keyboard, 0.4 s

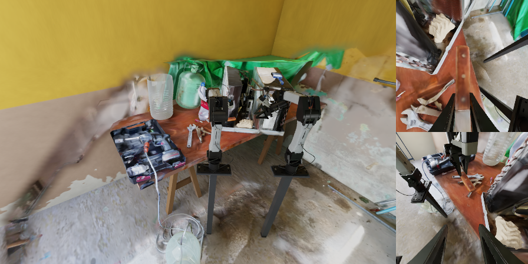R 398 640 1104, -85 52 4, 6 1 100, 55. L 178 680 1116, 51 84 19, 34 0 -94, 25. Camera 874, 0 58 82, 100 -1 0

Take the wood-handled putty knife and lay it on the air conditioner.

R> w1 L> d28 r5 s2 e8 x25
